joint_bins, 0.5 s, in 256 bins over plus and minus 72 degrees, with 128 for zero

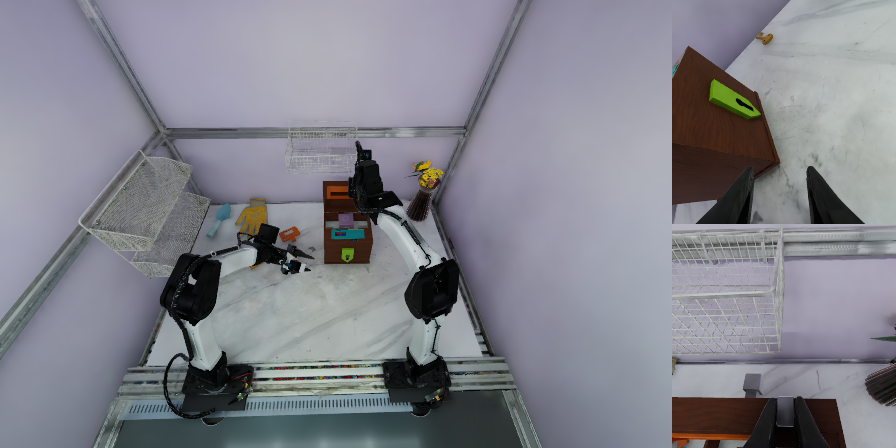R joints 20 109 109 -25 18 9, 545 -155 332, 91 1 -42, 1 -100 -1, 12. L joints -18 111 67 -17 58 97, 347 37 104, -2 -89 -46, -76 31 -57, 39. Camera -109 -49 904, 63 -2 -78, -3 -100 0

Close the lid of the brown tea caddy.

132 109 96 148 133 127 26 128 128 128 128 128 128 107
